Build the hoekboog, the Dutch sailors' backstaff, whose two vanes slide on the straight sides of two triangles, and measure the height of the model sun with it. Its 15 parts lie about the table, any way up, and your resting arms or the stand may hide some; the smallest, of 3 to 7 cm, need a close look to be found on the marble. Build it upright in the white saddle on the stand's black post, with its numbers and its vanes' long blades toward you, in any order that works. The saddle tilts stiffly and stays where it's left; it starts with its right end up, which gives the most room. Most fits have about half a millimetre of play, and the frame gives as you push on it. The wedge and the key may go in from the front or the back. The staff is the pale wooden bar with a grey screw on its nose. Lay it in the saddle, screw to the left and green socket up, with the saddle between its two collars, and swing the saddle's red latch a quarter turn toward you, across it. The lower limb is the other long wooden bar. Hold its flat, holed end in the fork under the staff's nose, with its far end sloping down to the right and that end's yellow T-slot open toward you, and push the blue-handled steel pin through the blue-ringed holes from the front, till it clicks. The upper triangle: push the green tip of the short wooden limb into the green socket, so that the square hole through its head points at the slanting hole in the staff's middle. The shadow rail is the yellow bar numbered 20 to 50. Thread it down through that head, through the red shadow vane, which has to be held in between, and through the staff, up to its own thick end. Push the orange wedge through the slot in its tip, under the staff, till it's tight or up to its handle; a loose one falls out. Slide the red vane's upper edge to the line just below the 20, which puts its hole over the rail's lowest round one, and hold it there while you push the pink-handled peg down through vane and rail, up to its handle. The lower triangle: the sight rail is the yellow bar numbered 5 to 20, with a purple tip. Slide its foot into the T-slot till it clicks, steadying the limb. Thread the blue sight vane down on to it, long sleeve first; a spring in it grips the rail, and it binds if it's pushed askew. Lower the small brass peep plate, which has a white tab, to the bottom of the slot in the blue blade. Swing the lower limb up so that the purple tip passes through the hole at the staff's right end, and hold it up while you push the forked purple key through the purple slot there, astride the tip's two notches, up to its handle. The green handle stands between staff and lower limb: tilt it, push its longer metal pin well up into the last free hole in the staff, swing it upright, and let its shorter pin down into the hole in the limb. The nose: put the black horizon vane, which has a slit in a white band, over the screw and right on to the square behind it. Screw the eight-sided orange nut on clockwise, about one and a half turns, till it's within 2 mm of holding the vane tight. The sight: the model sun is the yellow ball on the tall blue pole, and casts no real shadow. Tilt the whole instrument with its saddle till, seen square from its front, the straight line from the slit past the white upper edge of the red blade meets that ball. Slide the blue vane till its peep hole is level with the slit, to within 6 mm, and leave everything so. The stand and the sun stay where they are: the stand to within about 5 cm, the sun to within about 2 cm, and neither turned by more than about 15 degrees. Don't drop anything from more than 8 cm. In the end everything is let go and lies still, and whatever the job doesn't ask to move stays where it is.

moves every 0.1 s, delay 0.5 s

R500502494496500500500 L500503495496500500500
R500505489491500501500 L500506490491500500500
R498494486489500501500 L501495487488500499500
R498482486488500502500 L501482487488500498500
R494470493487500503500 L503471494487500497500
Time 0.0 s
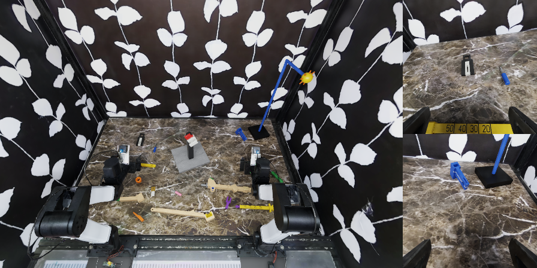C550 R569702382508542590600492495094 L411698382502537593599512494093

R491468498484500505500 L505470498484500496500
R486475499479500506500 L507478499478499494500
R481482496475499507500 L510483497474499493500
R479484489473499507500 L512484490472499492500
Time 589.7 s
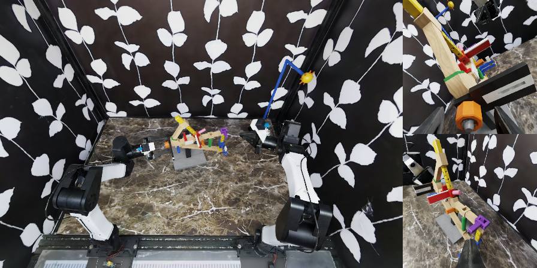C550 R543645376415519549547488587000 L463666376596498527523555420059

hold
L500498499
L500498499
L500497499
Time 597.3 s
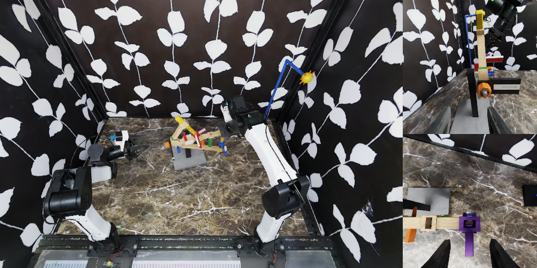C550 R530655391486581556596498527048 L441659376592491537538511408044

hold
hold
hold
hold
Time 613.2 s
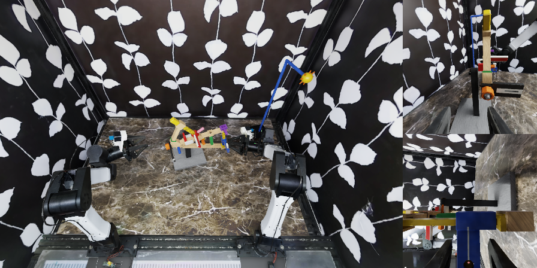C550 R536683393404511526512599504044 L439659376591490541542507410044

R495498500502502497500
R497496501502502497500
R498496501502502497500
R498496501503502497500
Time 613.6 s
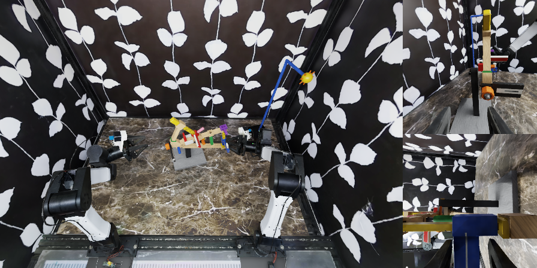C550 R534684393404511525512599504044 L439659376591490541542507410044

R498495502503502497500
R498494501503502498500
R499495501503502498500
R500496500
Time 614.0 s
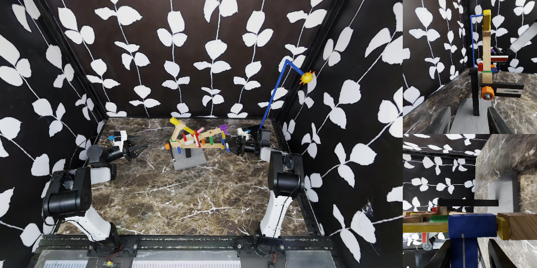C550 R533685392404511525512599503044 L439659376591490541542507410044

hold
hold
R500502499
hold
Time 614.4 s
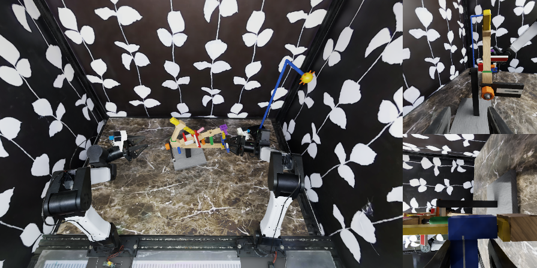C550 R532685393404512526514599504044 L439659376591490541542507410044

hold
hold
R500500499500499501494
R500500499500499501494
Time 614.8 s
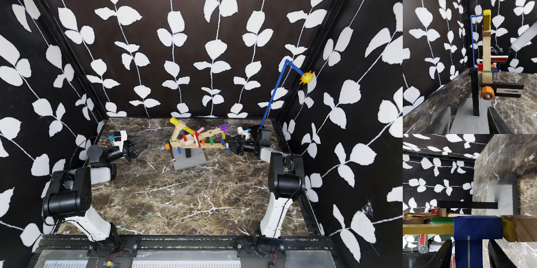C550 R532684393405513528515599505044 L439659376591490541542507410044

hold
hold
hold
hold
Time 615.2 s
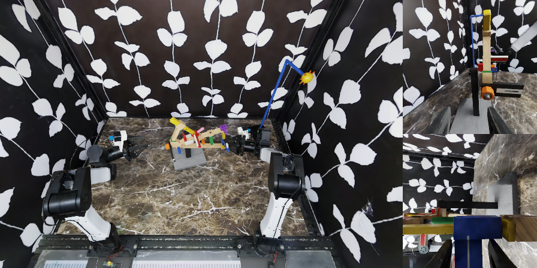C550 R532684393405513528515599505042 L439659376591490541542507410044

R498491498
R497482498501499501500
R497477498
R496472497
R495471498
R494470498
R494468499
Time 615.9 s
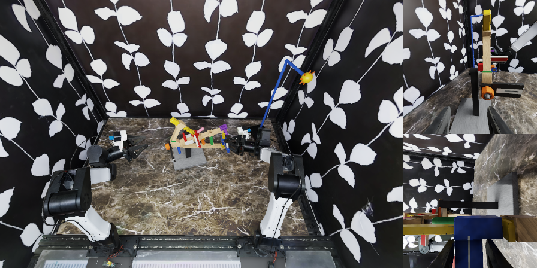C550 R532683393405512528514599505038 L439659376591490541542507410044

R493463499504498500500
R492458499505497500500
R491455498506496501500
R490461496507496501500
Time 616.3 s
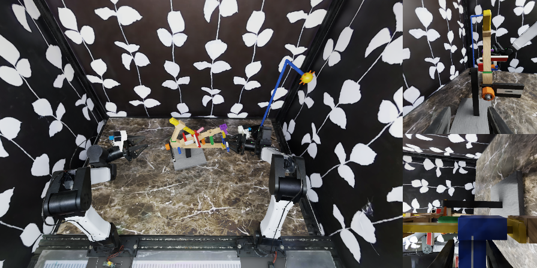C550 R532680392405513528514599503038 L439659376591490541542507410044

R492467496507496501500
R495477497505497501500
R497483499503497501500
R497486500503497501500
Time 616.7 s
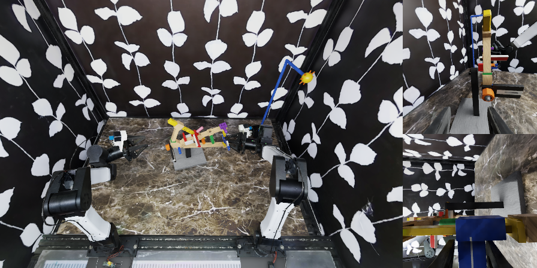C550 R532677393406515530515599499038 L439659376591490541542507410044

R497488500504498501500
R498490500504498501500
R498492500504498501500
R498492500504498501500
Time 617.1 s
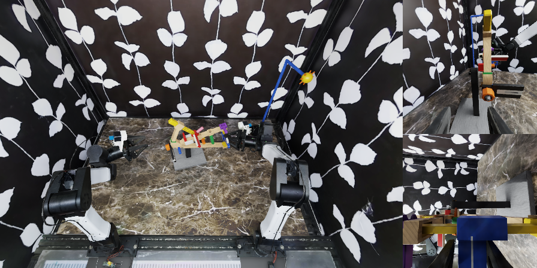C550 R531672392405514529515599502038 L439659376591490541542507410044

R498492500504498501500
R498492500504498500500
R498493500503498500500
R498493500503498500500
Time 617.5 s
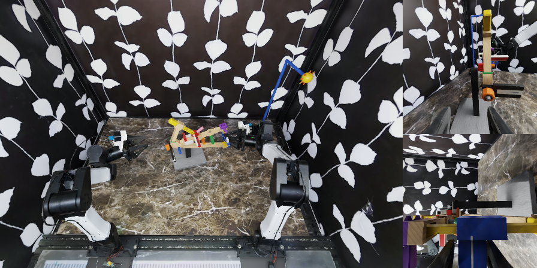C550 R531671392405514528515599501038 L439659376591490541542507410044

R498494500
R499497500
hold
hold
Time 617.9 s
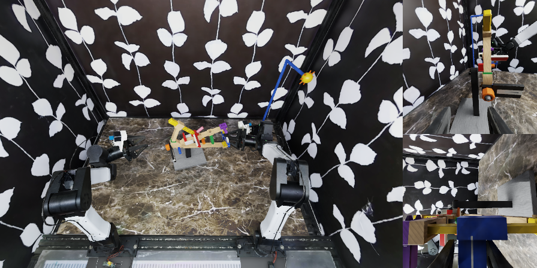C550 R531671392405514528515599502038 L439659376591490541542507410044

hold
R499493498502501498500
R498487497503501495500
R499488498503501495500
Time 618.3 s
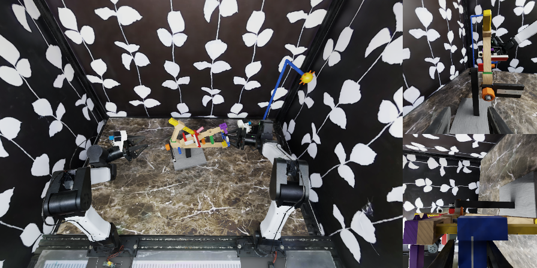C550 R530669392405513527514599505038 L439659376591490541542507410044

R500491499502502496500
R502500500500503497500
R503507501498503497500
R503510502498504497500
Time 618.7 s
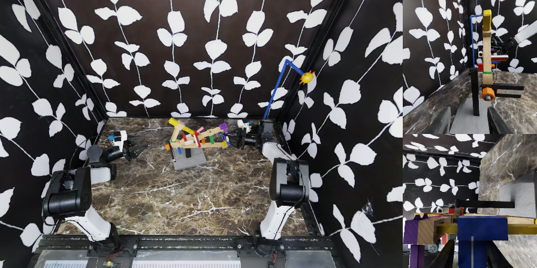C550 R530669392404513527515599505038 L439659376591490541542507410044

R504511502498504497500
R504510503498504497500
R504510502498503498500
R503510502498503498500
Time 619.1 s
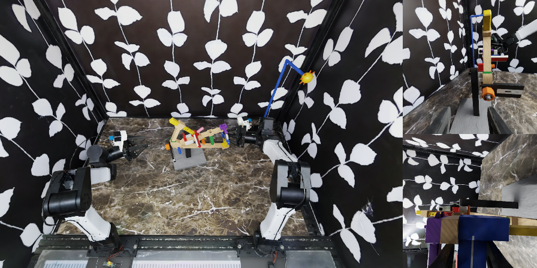C550 R529665391404514526517598508038 L439659376591490541542507410044

R503510502498503498500
R503510502498503498500
R503510502498503498500
R503510502498503498500
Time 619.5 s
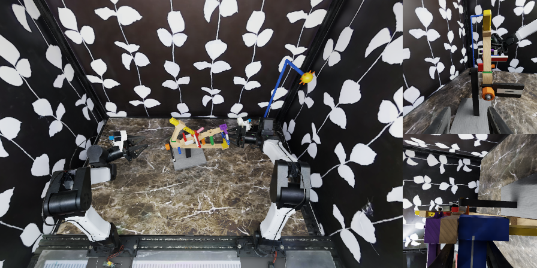C550 R529665391405515526517598508038 L439659376591490541542507410044

R503508502498503498500
R503506502
R502504501
R502503501
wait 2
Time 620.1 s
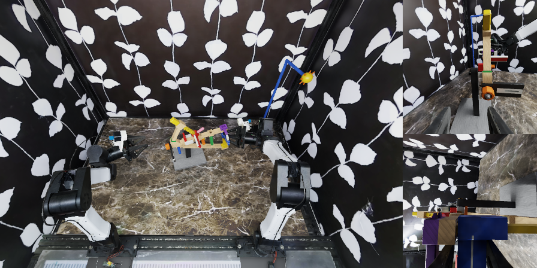C550 R529666391405516527518598507038 L439659376591490541542507410044

hold
R501503500500499502500
R501507501
R502509501499499504500
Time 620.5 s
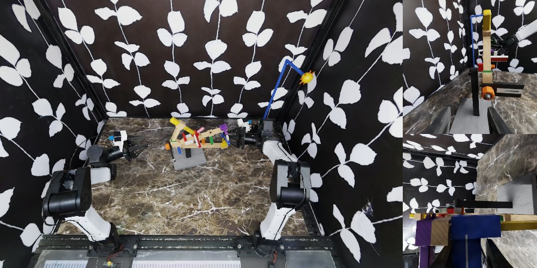C550 R529668391406517528519598506038 L439659376591490541542507410044

R502510501498498505500
R502512501497498505500
R502510501497498504500
R501509501496498504500
R501509501496498503500
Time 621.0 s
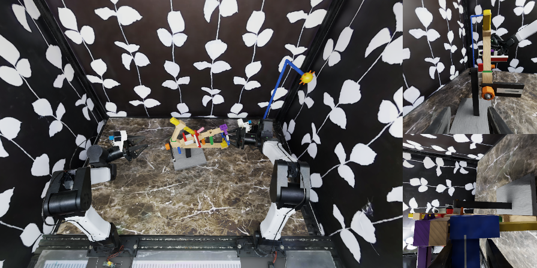C550 R530668392406517529520598507038 L439659376591490541542507410044

R501509500496498503500
R501507500496498503500
R500505500496498503500
R500504500496499502500
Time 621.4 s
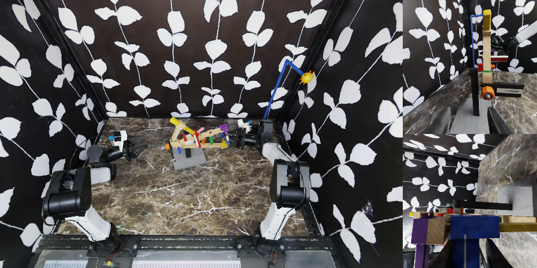C550 R530669392405514529518598509038 L439659376591490541542507410044

R500504500497499502500
R500504500497499502500
R500504499497499502500
R500505499497499501500
